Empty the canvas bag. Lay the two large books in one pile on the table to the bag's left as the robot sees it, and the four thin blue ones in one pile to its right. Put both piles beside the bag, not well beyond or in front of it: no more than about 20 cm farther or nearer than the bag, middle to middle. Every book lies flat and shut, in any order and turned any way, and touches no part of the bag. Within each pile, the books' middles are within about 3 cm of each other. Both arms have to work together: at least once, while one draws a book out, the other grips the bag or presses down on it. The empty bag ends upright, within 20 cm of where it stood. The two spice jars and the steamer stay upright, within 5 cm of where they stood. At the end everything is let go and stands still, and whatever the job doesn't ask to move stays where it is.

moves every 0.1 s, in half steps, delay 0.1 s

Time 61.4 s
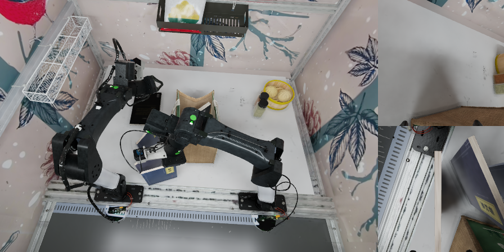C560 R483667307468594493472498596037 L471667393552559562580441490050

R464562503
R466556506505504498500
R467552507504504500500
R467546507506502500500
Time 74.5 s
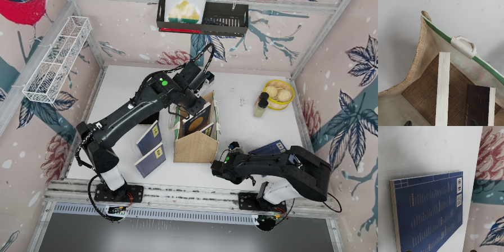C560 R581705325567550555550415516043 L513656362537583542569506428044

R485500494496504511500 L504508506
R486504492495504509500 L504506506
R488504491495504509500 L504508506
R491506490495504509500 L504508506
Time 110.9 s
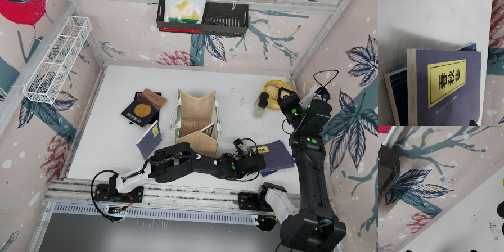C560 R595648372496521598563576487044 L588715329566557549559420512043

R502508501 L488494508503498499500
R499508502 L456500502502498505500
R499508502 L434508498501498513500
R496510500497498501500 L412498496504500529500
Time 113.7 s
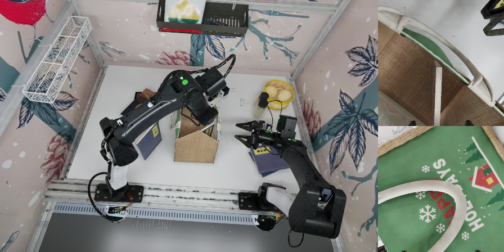C560 R554684348416534542507584446050 L522659348532593518561494421037

R491514486490496505500 L475484482495504502500
R491514486490496505500 L478484479496504500500
R491514486490496505500 L478484479493504502500
R491514486490496505500 L478484479493504502500
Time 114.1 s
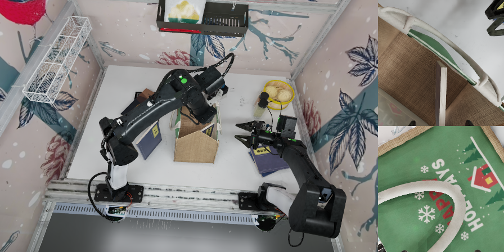C560 R554684348416534542507584446050 L522659349532593518561494421037

R491514486490496505500 L478484479493502502500
R492512488490498505500 L478488479493502502500
R493508491492498503500 L478490479493502502500
R496504494494498504500 L478490479493502502500
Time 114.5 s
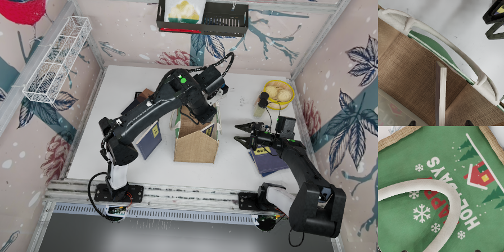C560 R554685347415534540507582444050 L522659349533593518561494421037

R497502497 L478490479493502502500
R497502497 L478490479493502502500
L478490479493502502500
L478492481495502502500
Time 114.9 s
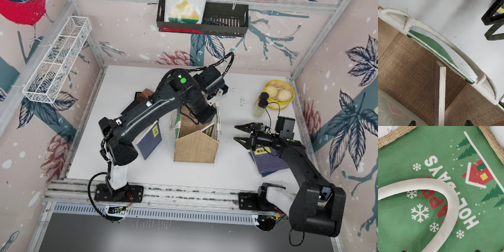C560 R553685347415534539506582443050 L521658348533593517561493421037

L482494485
L489500489
L495504496
L497506497
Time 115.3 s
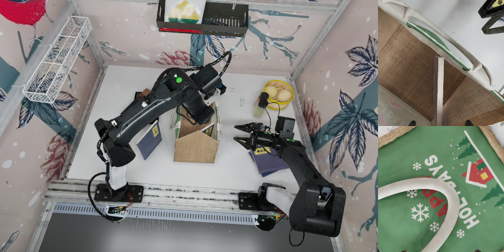C560 R553685347414533539506582443050 L519657346533593517560493421037

L497506497
L497504497
L497504497
L499504497
L499504497
L499504497
L499504497
L499504497
L499504497
L499504497
R501502509501504498500 L507508498496504500500
R502502518501508496500 L517514500494508498500
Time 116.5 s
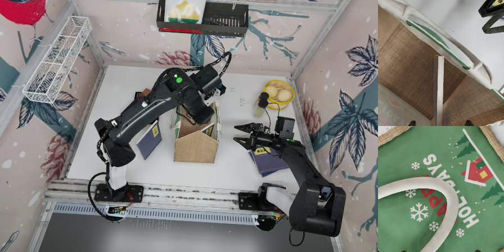C560 R553685347414533539505581442050 L519657346533593516560492420037

R497508525501510496500 L526534504494510500500
R493512529501512496500 L532552510491510501500
R488516530500512496500 L536570518492508505500
R488516532500512496500 L538580523493504508500
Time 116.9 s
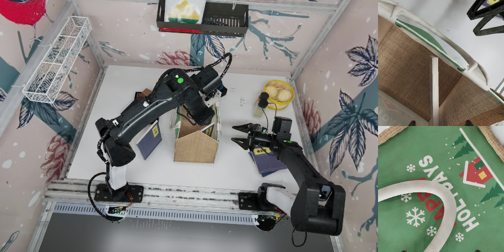C560 R550688347414534538504579439050 L521660346534594511557490418037

R487514534500512496500 L538578523496502509500
R484512535500512496500 L535574520499502508500
R483510534500512496500 L534568517500502506495
R482508536501514496500 L532566517500502504495
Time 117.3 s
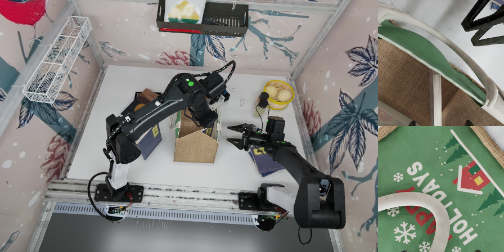C560 R546691349414536537504576435050 L524670348530595509557490419035

R481508538501514496500 L528564515501500503495
R479506537501514496500 L525564514501500503495
R481504533501512496500 L520558510500500504495
R484502530503510497500 L516548508
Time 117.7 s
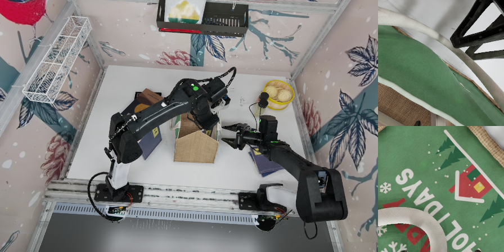C560 R541694351415538536504573432050 L526678349528596508557490419028

R491500522503508497500 L511542504500502504500
R495500518503506499500 L504538501500500506500
R499496514505504498495 L502528501500500506500
R501496513505504498495 L503522499
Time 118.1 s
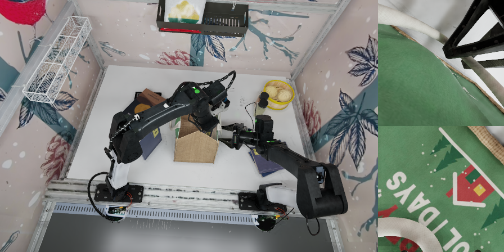C560 R539695351415539535504571430049 L526681349527596507557490419027

R502496511505504498495 L502518501
R504494512507504498495 L504518501
R504494512507504498495 L504516501
R504494512507504498495 L506514502
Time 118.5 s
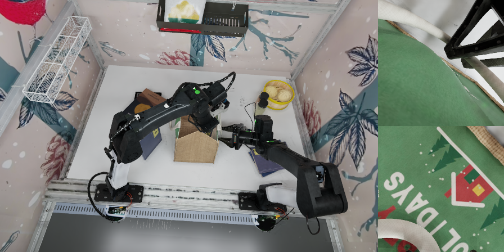C560 R538695351415539535504571430041 L526682349527596507557490419027

R504494512507504498495 L506514502
R504496512507502498495 L506514502
R504496512505502498495 L506514502
R503498510505502498495 L506514502
